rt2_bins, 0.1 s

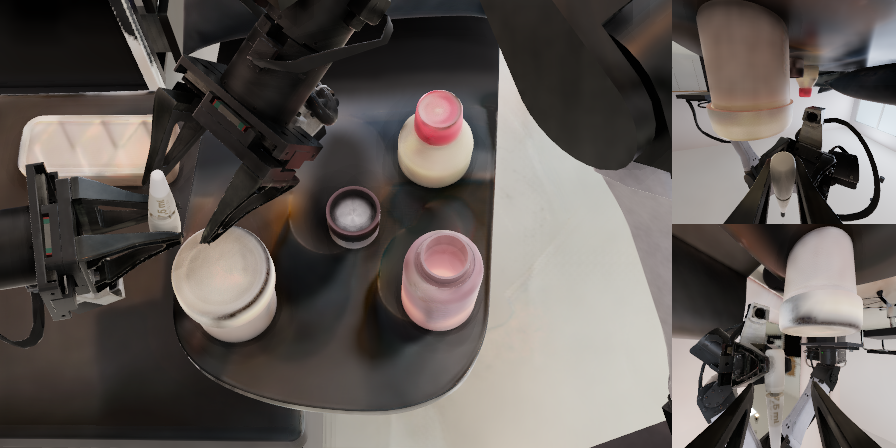R 303 46 755, -37 76 -54, -88 -47 -5, 56. L 303 69 730, -10 -98 -15, 100 -10 -1, 22. Camera -5 9 1328, 40 -9 -91, -32 -95 -5

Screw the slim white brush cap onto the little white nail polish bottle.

0 128 128 128 127 127 128 71 128 129 128 129 128 129 255
